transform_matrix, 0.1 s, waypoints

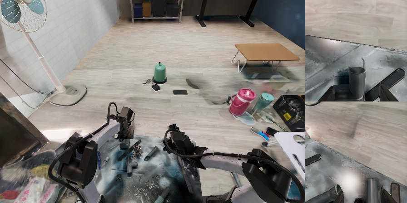R 318 -39 88, 71 41 -58, 39 -91 -17, 42. L 361 204 64, 26 1 -97, 4 -100 0, 52. Camera -84 55 848, 68 -2 -73, -3 -100 0
right matrix: 0.594 0.386 0.706 0.318 0.107 -0.908 0.406 -0.039 0.798 -0.166 -0.580 0.088; gripper: 0.042
left matrix: 0.966 0.038 0.257 0.361 0.037 -0.999 0.006 0.204 0.258 0.004 -0.966 0.064; gripper: 0.052

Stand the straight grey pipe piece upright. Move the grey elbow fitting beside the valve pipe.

right matrix: 0.613 0.326 0.720 0.323 0.080 -0.932 0.354 -0.049 0.786 -0.160 -0.597 0.065
left matrix: 0.965 0.034 0.260 0.360 0.033 -0.999 0.006 0.204 0.260 0.003 -0.966 0.064; gripper: 0.051
